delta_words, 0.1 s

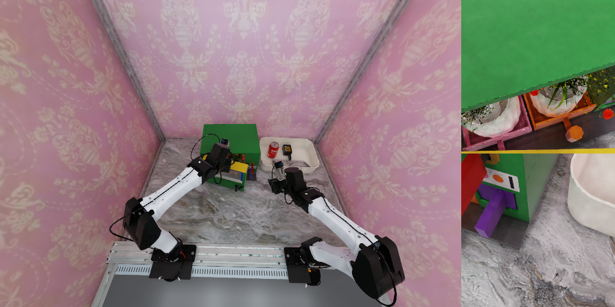R 223 729 413, -28 66 70, 93 1 36, 49. L -32 645 475, 22 67 71, 96 0 -29, 50. Camera 889, 0 78 63, 100 0 0

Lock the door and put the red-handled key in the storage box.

R left 14 up 1 away 12 tipnear 2 cw 2 tipleft 16 open 1 L right 9 down 4 away 22 ccw 11 tipleft 1 close 12
